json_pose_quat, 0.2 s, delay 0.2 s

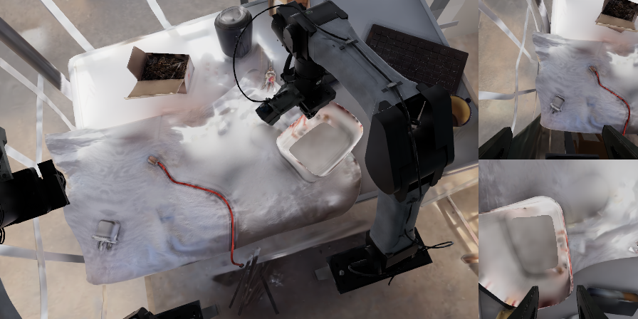R 343 -201 123, -10 0 -100, 96 25 -10, 39. L 268 300 319, 47 3 -88, 2 -100 -2, 92. Camera 22 0 859, 33 -4 -94, -30 -95 -7
{"right": {"position": [0.343, -0.201, 0.123], "rotation": [0.039, -0.610, -0.791, 0.032], "gripper": 0.039}, "left": {"position": [0.268, 0.300, 0.319], "rotation": [0.012, -0.970, -0.009, -0.241], "gripper": 0.092}}

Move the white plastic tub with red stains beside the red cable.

{"right": {"position": [0.357, -0.190, 0.117], "rotation": [0.028, -0.549, -0.834, 0.041], "gripper": 0.038}}
